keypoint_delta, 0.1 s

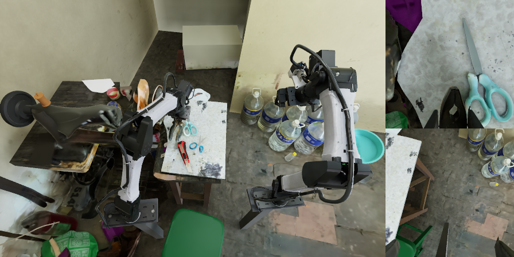R 349 579 511, -6 87 48, 99 1 11, 92. L -87 814 627, -3 94 33, 98 9 -16, 27. Camera 905, -2 83 56, 100 3 0

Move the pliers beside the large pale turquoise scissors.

R500500500500500500500500500 L487500529462491522515495507
